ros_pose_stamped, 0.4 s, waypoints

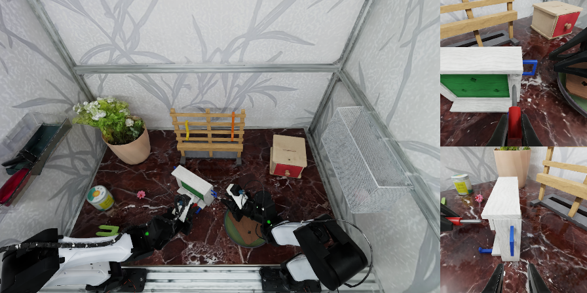R 265 -81 111, 54 79 -28, 83 -56 -1, 23. L 222 45 118, 76 -50 -42, -55 -83 -1, 12. Camera -111 -71 898, 63 1 -78, 0 -100 -1
right_pose: {position: {x: 0.2653, y: -0.0811, z: 0.1111}, orientation: {x: -0.707, y: -0.372, z: -0.531, w: 0.283}}
right_gripper: {position: 0.0233}
left_pose: {position: {x: 0.2216, y: 0.0448, z: 0.1181}, orientation: {x: 0.805, y: -0.245, z: 0.518, w: 0.152}}
left_gripper: {position: 0.0123}

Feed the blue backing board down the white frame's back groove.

right_pose: {position: {x: 0.2853, y: -0.0436, z: 0.0974}, orientation: {x: -0.705, y: -0.373, z: -0.532, w: 0.284}}
right_gripper: {position: 0.0238}
left_pose: {position: {x: 0.2281, y: 0.0346, z: 0.1187}, orientation: {x: 0.798, y: -0.256, z: 0.520, w: 0.165}}
left_gripper: {position: 0.0000}
